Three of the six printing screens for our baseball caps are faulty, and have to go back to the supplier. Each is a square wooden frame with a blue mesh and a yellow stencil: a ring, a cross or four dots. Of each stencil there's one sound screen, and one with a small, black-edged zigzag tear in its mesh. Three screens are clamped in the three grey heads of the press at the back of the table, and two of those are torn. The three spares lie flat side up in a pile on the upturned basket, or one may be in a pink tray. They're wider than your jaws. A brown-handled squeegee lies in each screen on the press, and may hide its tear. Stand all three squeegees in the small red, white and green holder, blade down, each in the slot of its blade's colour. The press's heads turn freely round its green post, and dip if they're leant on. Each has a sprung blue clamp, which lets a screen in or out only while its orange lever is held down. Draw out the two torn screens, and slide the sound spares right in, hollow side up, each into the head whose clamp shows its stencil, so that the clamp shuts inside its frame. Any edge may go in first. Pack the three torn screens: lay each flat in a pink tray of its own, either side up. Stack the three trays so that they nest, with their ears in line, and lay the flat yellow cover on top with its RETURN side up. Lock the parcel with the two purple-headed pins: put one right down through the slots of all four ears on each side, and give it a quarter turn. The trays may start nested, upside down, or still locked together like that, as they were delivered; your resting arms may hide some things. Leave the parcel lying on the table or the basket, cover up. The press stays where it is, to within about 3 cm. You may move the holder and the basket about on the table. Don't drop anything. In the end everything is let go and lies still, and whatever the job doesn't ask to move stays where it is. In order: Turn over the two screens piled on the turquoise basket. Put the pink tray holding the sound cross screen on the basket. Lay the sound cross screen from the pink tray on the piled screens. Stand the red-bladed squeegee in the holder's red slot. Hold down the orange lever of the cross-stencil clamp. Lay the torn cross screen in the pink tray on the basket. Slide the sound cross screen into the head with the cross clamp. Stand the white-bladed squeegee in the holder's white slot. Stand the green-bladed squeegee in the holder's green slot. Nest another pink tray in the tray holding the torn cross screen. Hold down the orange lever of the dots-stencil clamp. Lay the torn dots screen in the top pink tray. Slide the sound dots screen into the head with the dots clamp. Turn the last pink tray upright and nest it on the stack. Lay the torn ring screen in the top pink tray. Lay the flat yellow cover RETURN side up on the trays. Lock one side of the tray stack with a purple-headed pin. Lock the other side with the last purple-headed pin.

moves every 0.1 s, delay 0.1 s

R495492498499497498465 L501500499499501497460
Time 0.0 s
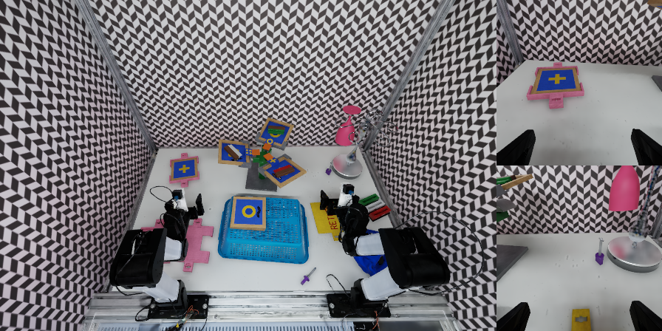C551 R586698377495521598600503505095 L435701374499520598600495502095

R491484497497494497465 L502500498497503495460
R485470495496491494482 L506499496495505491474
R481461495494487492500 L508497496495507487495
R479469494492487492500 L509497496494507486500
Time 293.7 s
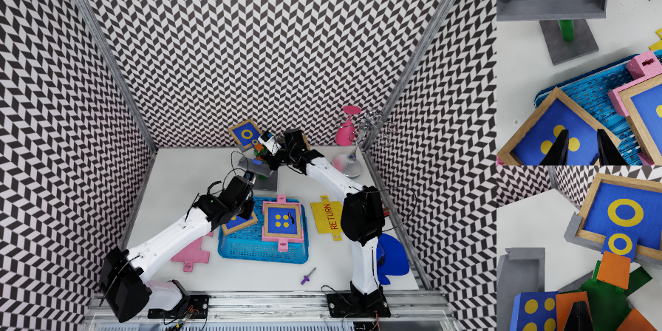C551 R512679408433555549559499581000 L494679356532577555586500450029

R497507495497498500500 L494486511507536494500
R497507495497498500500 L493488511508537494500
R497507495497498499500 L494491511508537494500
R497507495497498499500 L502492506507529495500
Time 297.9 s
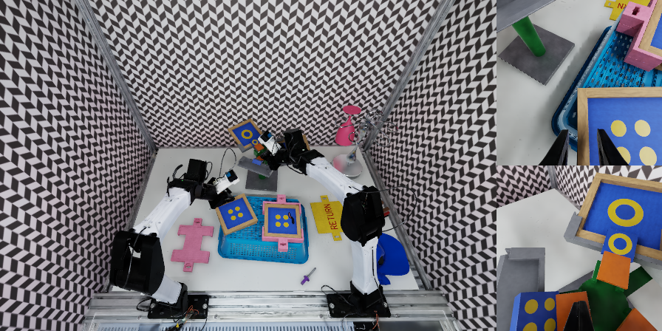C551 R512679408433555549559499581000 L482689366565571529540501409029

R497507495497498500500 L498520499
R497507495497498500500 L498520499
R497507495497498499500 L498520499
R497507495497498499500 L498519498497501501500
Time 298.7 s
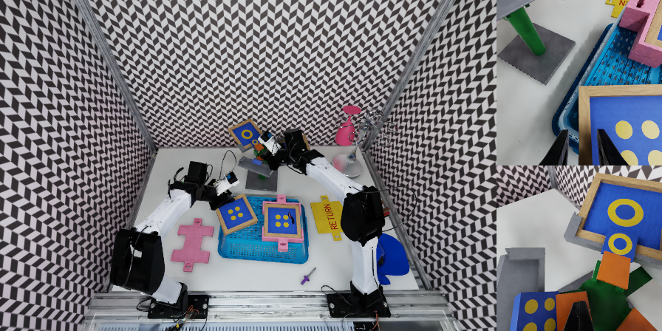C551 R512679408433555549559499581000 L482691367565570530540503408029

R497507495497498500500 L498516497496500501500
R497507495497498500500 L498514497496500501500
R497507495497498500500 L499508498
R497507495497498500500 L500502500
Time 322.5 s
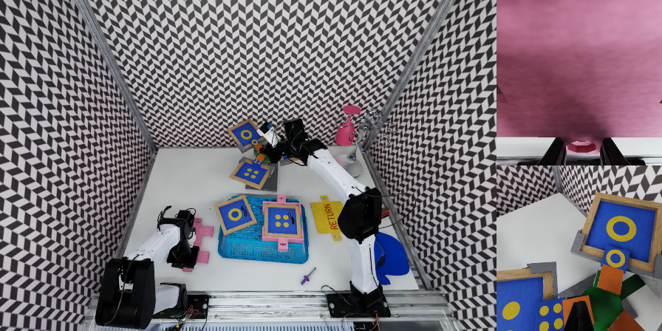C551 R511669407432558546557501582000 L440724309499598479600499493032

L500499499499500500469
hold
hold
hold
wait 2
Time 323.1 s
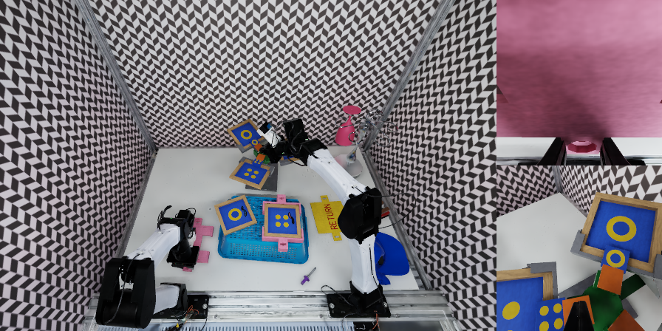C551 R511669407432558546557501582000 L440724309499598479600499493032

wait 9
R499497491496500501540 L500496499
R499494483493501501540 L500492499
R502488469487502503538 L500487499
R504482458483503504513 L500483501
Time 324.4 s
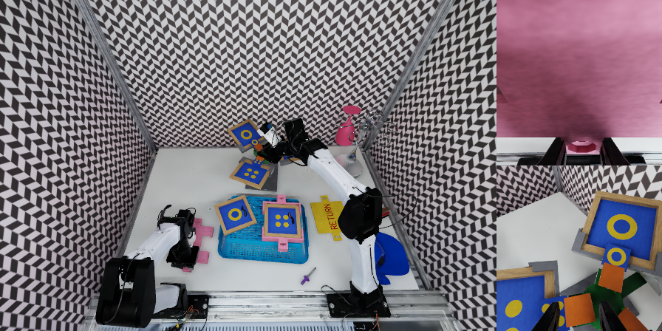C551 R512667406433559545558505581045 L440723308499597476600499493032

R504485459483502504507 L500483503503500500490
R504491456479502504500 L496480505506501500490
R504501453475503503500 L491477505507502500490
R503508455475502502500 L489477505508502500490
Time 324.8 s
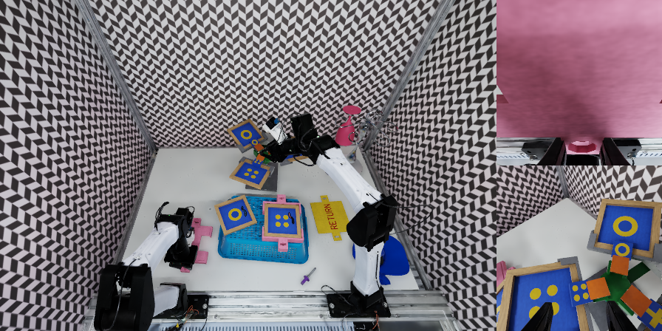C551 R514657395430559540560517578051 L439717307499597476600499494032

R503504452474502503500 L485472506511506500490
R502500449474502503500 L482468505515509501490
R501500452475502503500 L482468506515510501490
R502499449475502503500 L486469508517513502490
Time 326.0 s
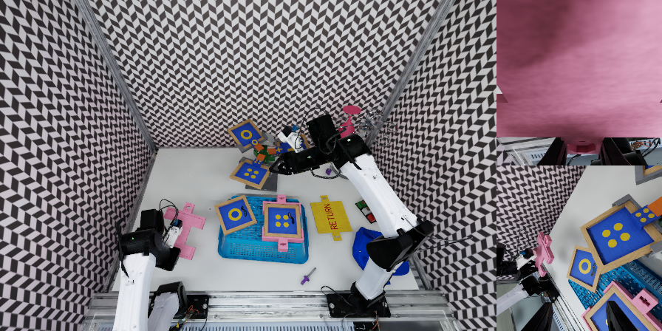C551 R520642360424563514560561551051 L432694308496599514595508470032

R502498452474501502500 L506473521523512500490
R503498450473502503500 L507472522524512499490
R503497453474502503500 L507473522522512499490
R503494451474502503500 L509472523523512500490
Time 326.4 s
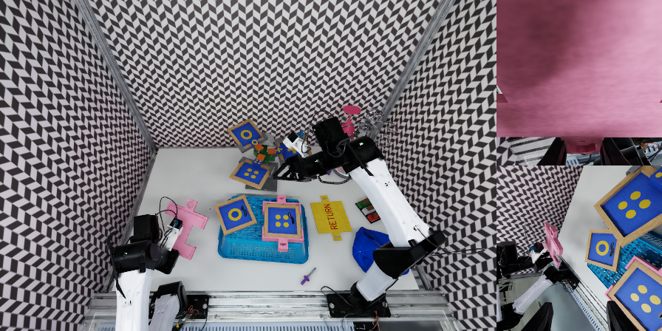C551 R522638348421561505559572536051 L433688309497596529592514463032

R503493451473501503500 L511470525525513500490
R502497455474501502500 L510471525525512500490
R503496453473501502500 L512468527527513500490
R503495451473502502500 L513466529528514500490
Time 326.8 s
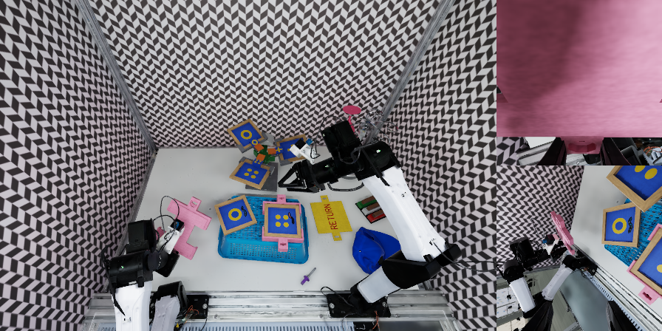C551 R524632337418557498555580522051 L435684310501591541588519457032

R503496455474501502500 L513466529528513500490
R503494455474501502500 L514464529529514500490
R503494455472502502500 L515463529530514500490
R502496458473501502500 L515463528529514500490
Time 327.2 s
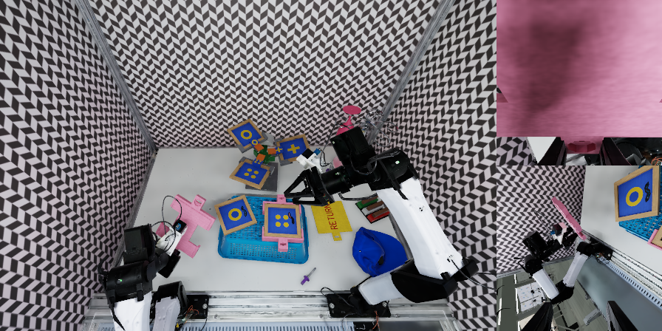C551 R526627324415552490551586506051 L438679312505584554584526452032

R501496456473501502500 L517462528529514500490
R499494455473502502500 L519461528530515501490
R497497462475501501500 L517464527528513500490
R488503473481501501500 L518463527530513500490
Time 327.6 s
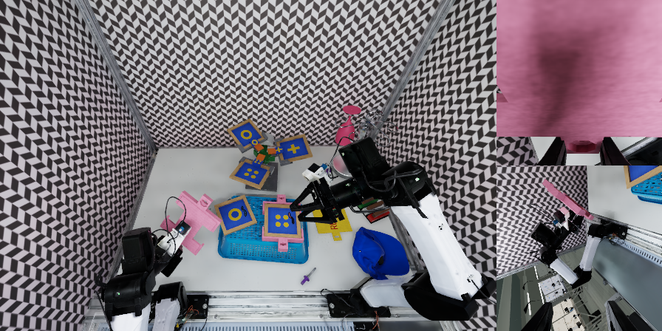C551 R527623312413546483548587490051 L442674315512575565577534447032

R479511485485501500500 L520462528531513499490
R480514494489500499500 L526458529534515499490
R485511503493502498500 L526455529536514498490
R491508508496503498500 L524453530536511497490
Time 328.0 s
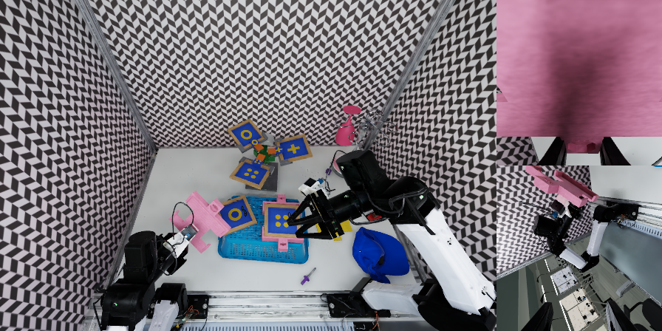C551 R523623304412541477546587480051 L450669319526560575565547440032

R494510506497502497500 L523451531537509496490
R495511505497501496500 L526449530537509494490
R496512504497501496500 L528447528538510493490
R497511503497500496500 L530445527539510492490
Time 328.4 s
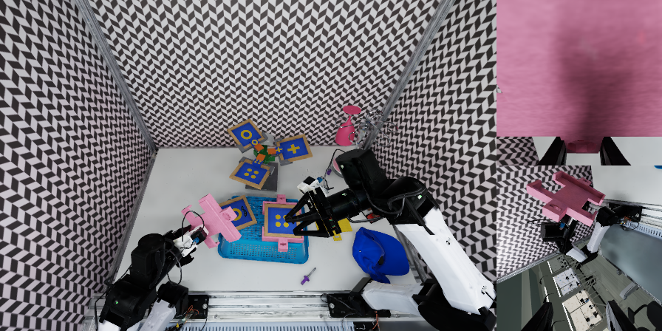C551 R523623305411541479545586479051 L458666324538544582556560442032

R497509503498500497500 L532443525539511492490
R498506502 L536443523540512492490
R499504500 L538442521540513491490
L542444521539513491490
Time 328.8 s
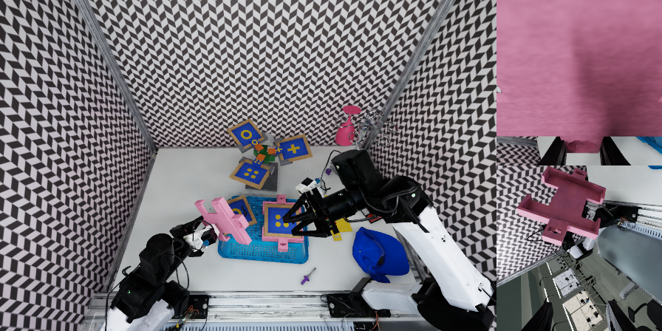C551 R522625306412543478547585477051 L468662330549525583548572450032

L543445519538513491490
L533446511533511490490
L529447507531509488490
L527448503529508487490
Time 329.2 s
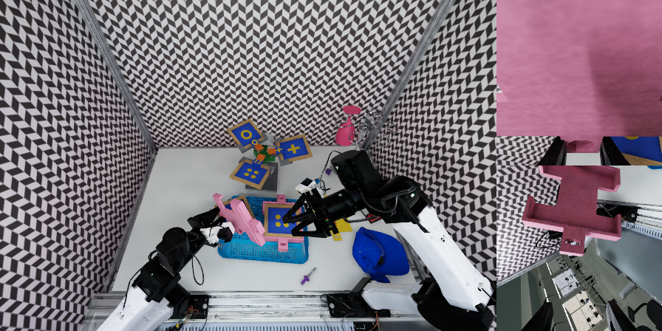C551 R522626306412543478548585477051 L479660337557511581542581459032

L528455502526508488490
L523460501523507489490
L517459500521505488490
L511457497520504488490
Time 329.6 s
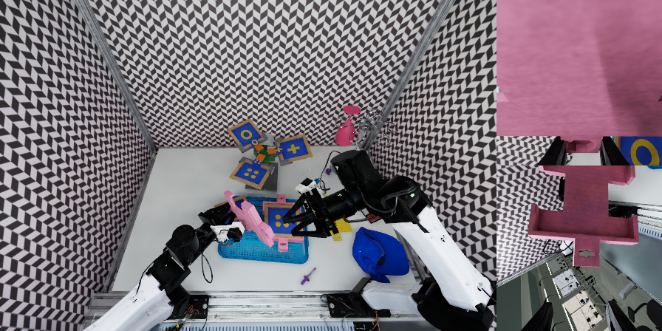C551 R522626306413543478548585477051 L487659340563503578539585465032

L510460495518504488490
L508464495516503489490
L509468495514503489490
L508469495514503489490
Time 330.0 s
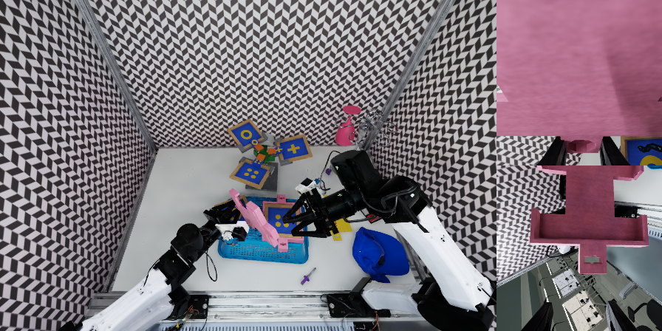C551 R522626306413543478548585477051 L491658341565499576539586468032

L507470496513502490490
L504469495513502490490
L502468494513501489490
L499467494512501489490
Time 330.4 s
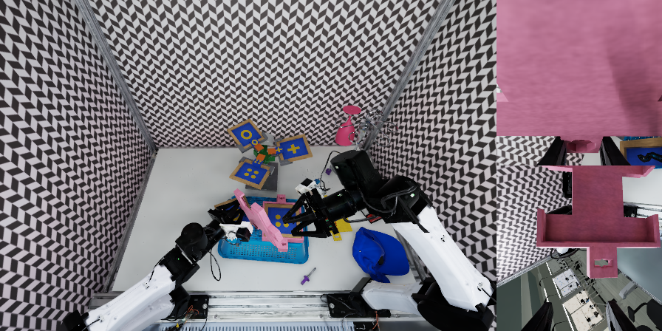C551 R522626306413543478548585477051 L494658341567497575538587469032

L499469494511501490490
L498470495510501490490
L498471494510501490490
L498473495509501491490
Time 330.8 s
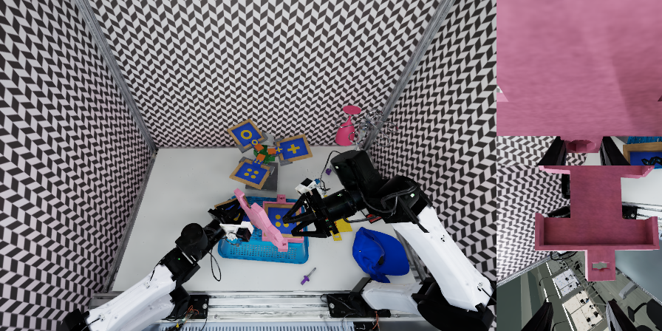C551 R522626306413543478548585477051 L494656341567494574540587471032

L498476495508501492490
L498479496507501493490
L498484497505500494490
L499490498503500496490
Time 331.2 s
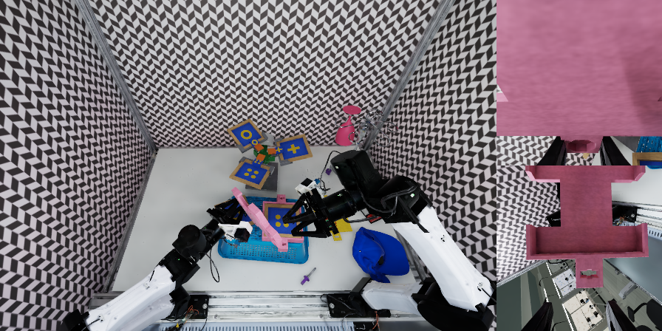C551 R522626306413543478548585477051 L493652340566487574544586476032

L500494499
hold
hold
hold
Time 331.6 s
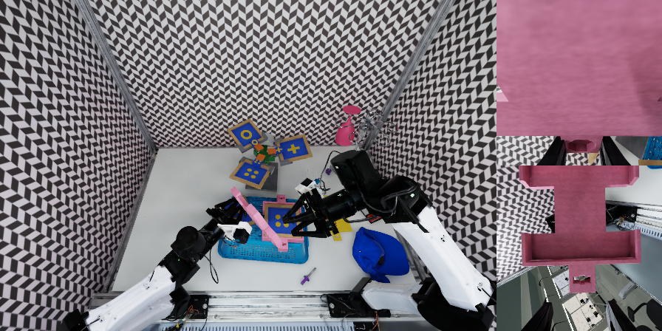C551 R522626306413543478548585477051 L494650340566484573546586478032

hold
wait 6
R494503498
R489507496
R486508496
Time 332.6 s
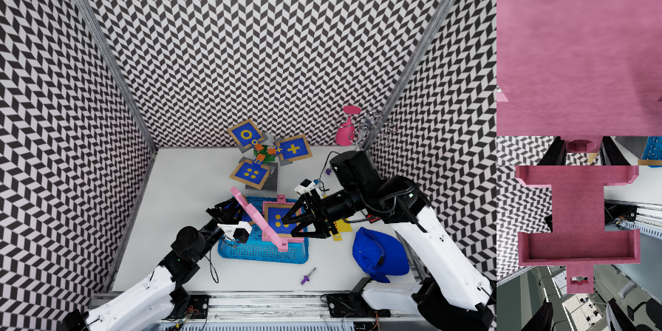C551 R521627305413544476549584477051 L493650340566484573546586477032

R487503499502502502500
R489497501504504503500
R491495502504504504500
R493494503504504503500
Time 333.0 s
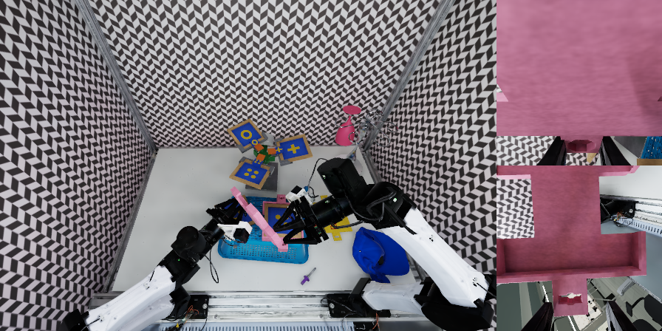C551 R516631303414544474550583477051 L494651340566485573546586477032

R493495503503504503500
R492495503503503503500
R492497502502503502500
R494495502502503502500
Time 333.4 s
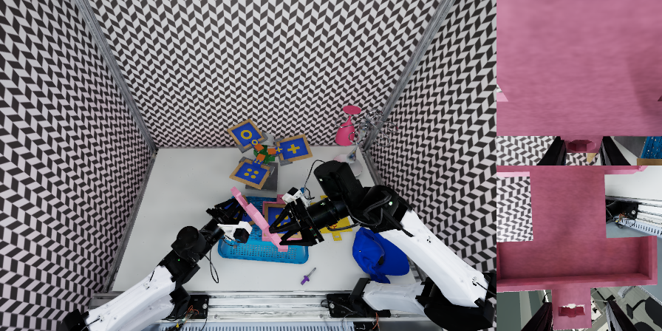C551 R514632303414544474550584477051 L494651340566485573546586477032

R496495503503503502500
R498495504502504502500
R499495504502503502500
R500494503502503502500
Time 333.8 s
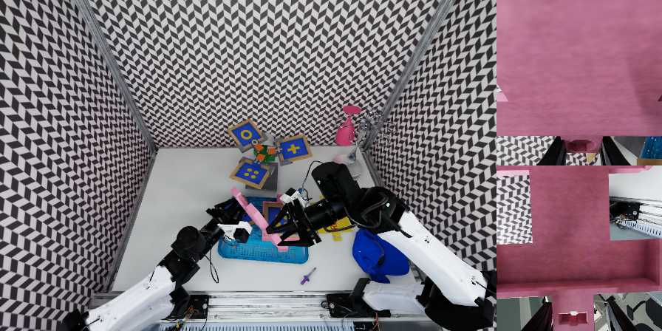C551 R513632303414544475550584477051 L494651340566485573546586477032

R500493503502503502500
R501494502502502502500
R501495501502501502460
R500497500501501501460
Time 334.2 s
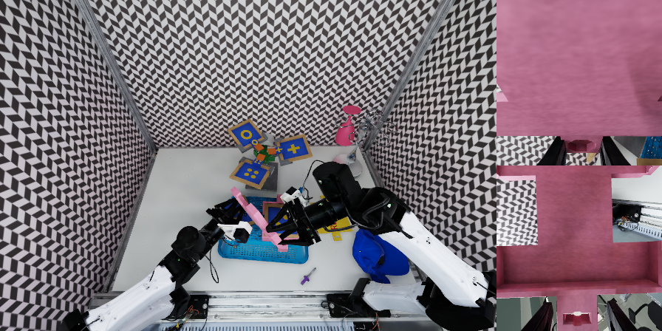C551 R513631303413543477548585477033 L494651340566485573546586477032

R500499501501501500467
R500499501500500500469
R500499501500500500469
R500499501500500500469
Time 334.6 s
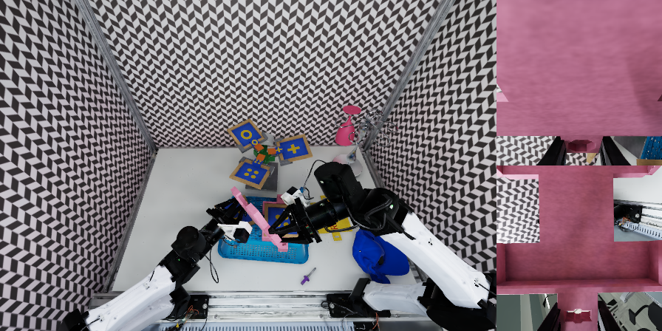C551 R513631303413543477548585477032 L494650340566485573546586476032

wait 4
L499500500501500500527
L499500500501500500527
L500500500501500500524
hold
R499502500
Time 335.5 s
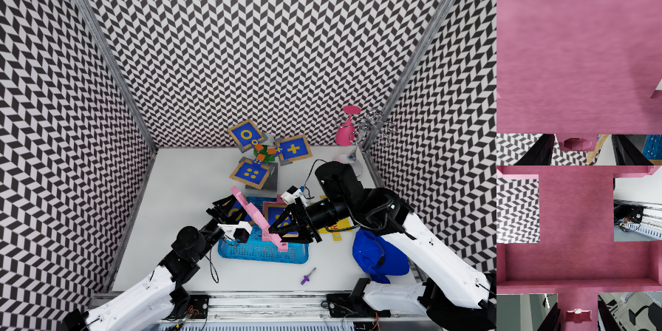C551 R513630303412543478547585478032 L494650340566484573546586477057

R500502500
L496502495
L491504490
L484508482
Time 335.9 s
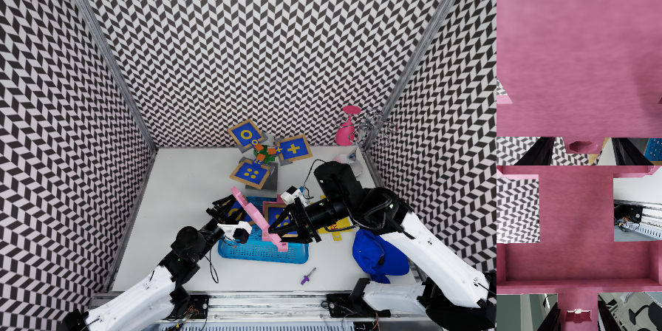C551 R513631303413543477548585477032 L493648338566481573548585479057

L481516478497500503500
R502503500502501497490 L483522480496500504500
R504506501504501494490 L486525485494500505500
R509511503507503489490 L494528493493500506500
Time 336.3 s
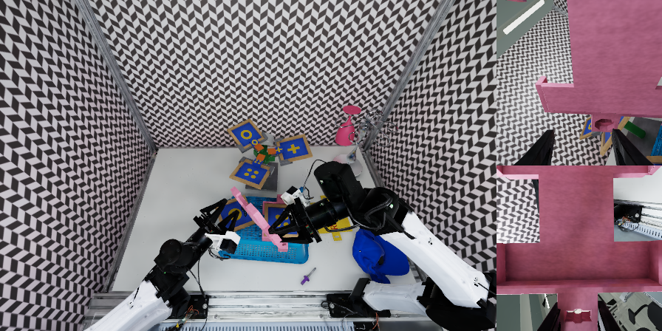C551 R513631303413545478549584478032 L485644330565473572552584484057

R513515504510503484490 L501532500492500508500
R517522504512504479490 L503528503492500507500
R521526505513504476490 L503523503494500505500
R524532506514504474490 L502519502495500504500
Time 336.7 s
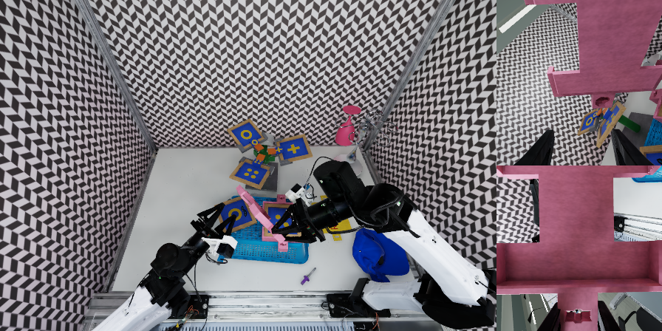C551 R516634304421559486561578485032 L484647330565478572549585481057

R525534507514505474490 L502517502496500504500
R525536508514505474490 L501515502496500503500
R525536510515506474490 L501509501
R523538513515506474490 L500504500
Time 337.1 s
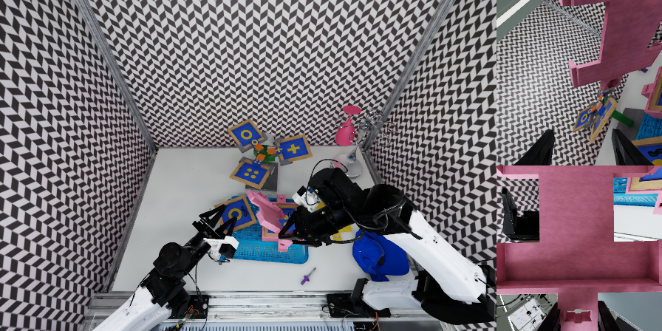C551 R522642305436577497577564492032 L485652330566483573546586478057

R522541515515506473490
R520546519515506472490
R518547520515507472490
R516547523516507473490
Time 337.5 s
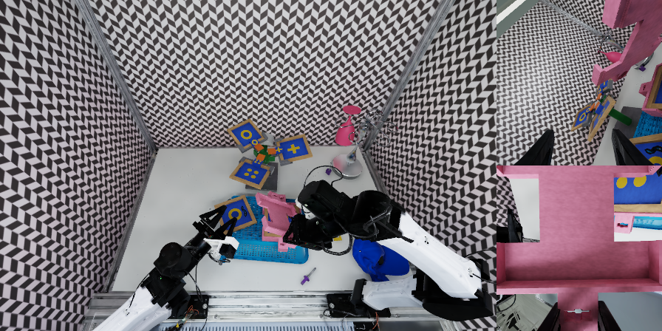C551 R527653308456589510590544497032 L485652330566483573546586478057

R514545524516507474490
R511544527517507475490
R507540527517507477490
R505529523514507483490
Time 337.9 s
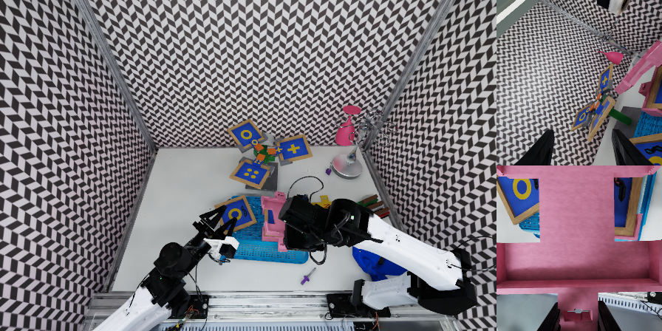C551 R529667313480595522598521499032 L485652330566483573546586478057

R504524521513507485490
R505520519512506487490
R505521516511505487490
R505520514509505487490
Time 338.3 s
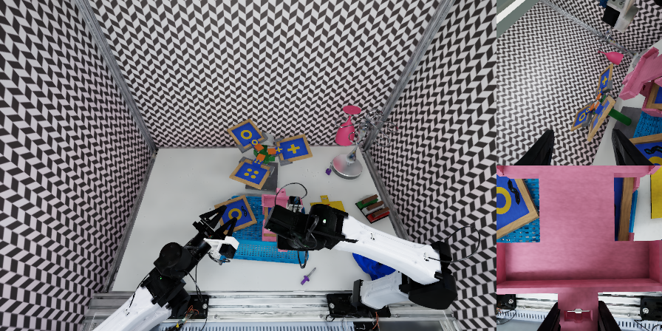C551 R528673317491595530599511498032 L485652330566483573546586477057

R506514511508504491490
R506512509507504493490
R507511506506504494490
R506512504505503494490
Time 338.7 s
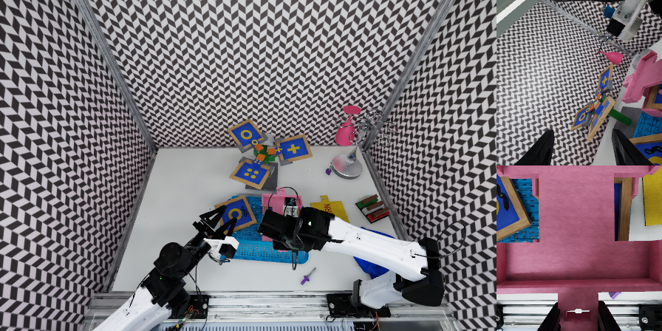C551 R528677319497594535600504496032 L485652330566483573546586477057

R505513503505503493490
R505514503504503493490
R505513504504503493490
R507510504504503494490
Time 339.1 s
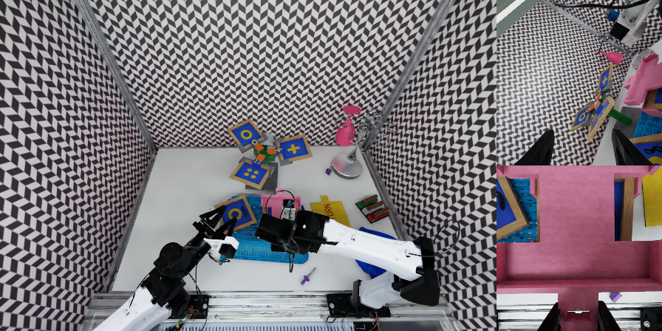C551 R527679319500593536600502496032 L485652330566483573546586477057

R508507503504503495490
R508506503504503495490
R508505503503502495490
R508505503503502495490
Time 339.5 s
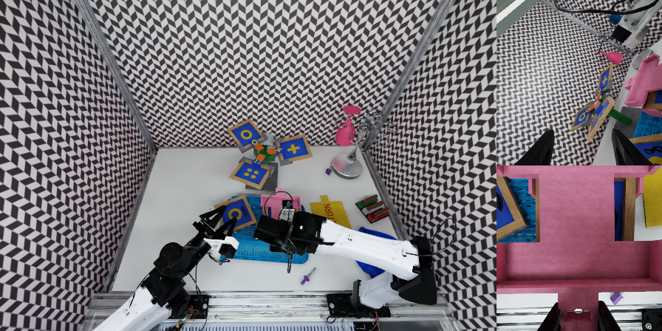C551 R526680319500593537600502495032 L485652330566483573546586477057

R508505502503502495490
R508505502502502496490
R506503501502501497490
R503501501
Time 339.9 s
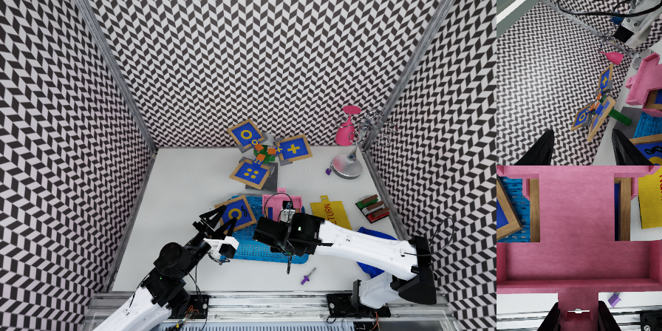C551 R528681320503592539600499494032 L485652330566483573546586478057

hold
hold
hold
hold
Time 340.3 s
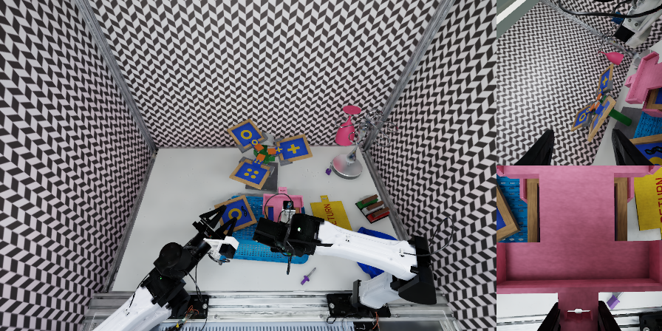C551 R528681320504591540600499494032 L485652330566483573547586478057

R500505498
R500509497
R500511497
R498509497
R497504499
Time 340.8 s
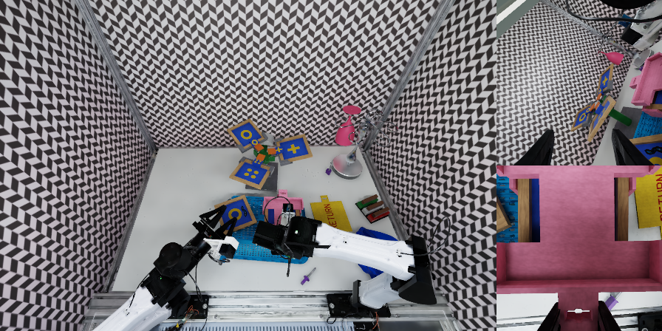C551 R529685319506592539600496494032 L485652330566483573547586478057

R497503500500501502490
R498504500
R499506500
R499506500
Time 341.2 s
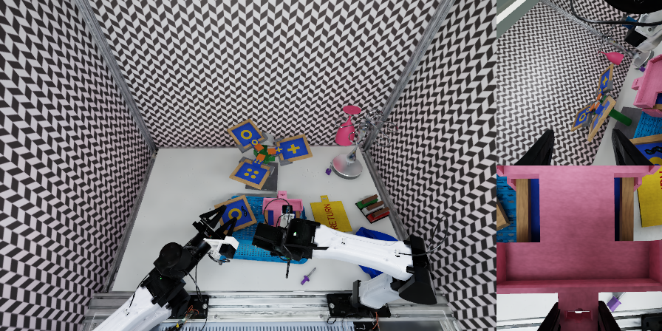C551 R528686319506592540600497494032 L485652330566483573547586478057

R498503500
R497500500
hold
hold
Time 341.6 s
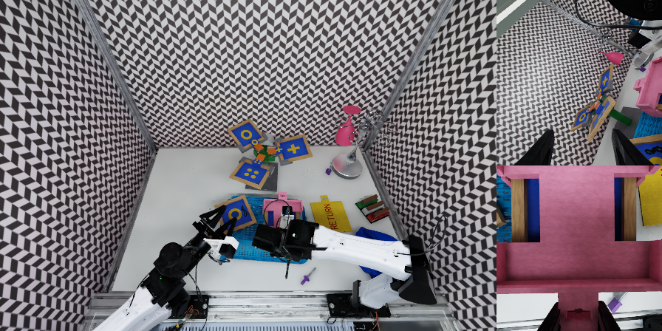C551 R528687319505592540600497493032 L485652330566483573547586478057

hold
hold
hold
hold
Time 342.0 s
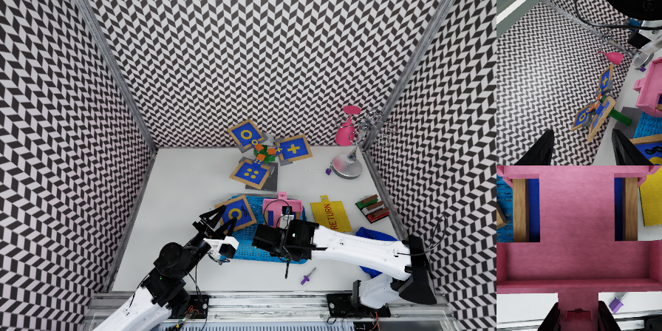C551 R528687319505592540600497493032 L485652330566483573547586478057

R500501499
R500502499
R500503500
R499503500
R499503499
R500504499
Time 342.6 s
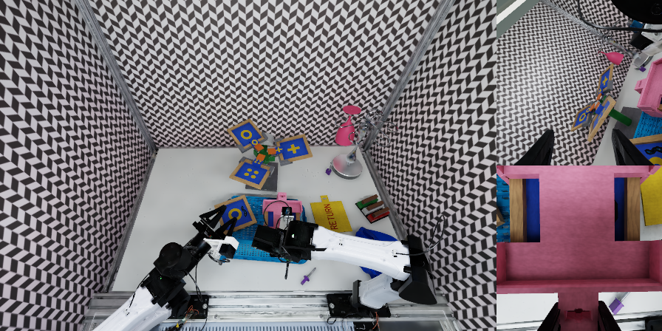C551 R528689319505592540600497493032 L485652330566483573547586478057

R500503499
R501502498
R501502498
R501502498
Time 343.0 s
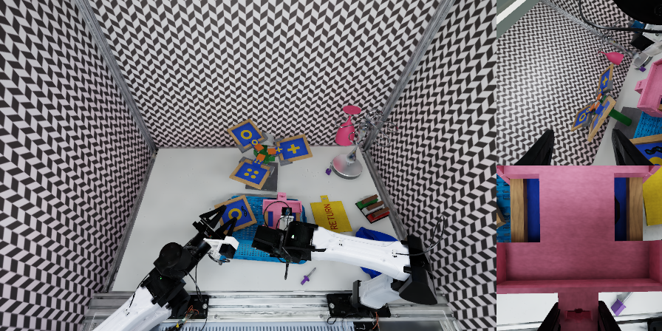C551 R528689319504591541600498493032 L485652330566483573547586478057

R501502498
R501502498
R501502499
R501502499
R501501499
R501501499
R501501499
R501501499
R501501499
R501501499
R501501499
R501501498
R501501498
R501501498
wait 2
R501501499499500499515
R501501500499501499515 L499500501
R501494499499500499513
R499484503
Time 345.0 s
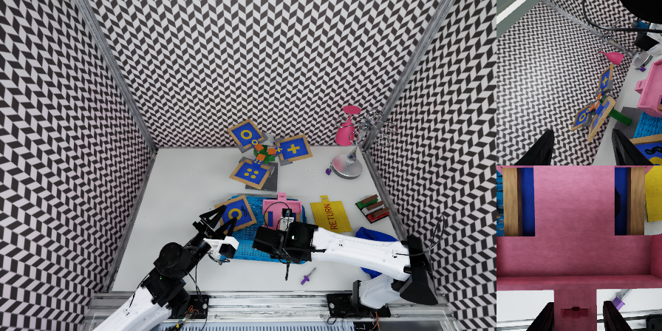C551 R529690317506593537600497494045 L485652330566483573547586478057

R496473504503500501500
R494465506504501502500
R495468506504501501500
R498476506503501500500
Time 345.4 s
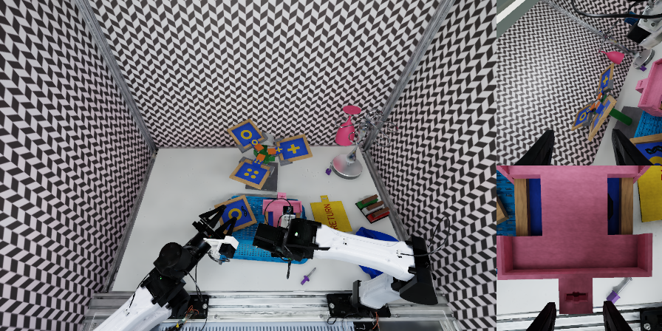C551 R528683317504593537600498494045 L484652330566483574547586478057

R502483506 L502503500497501500472
R503485508 L504505500493501500472
R508481510501500501500 L506512502486501501485
R512478512500500502500 L507517504480501502500
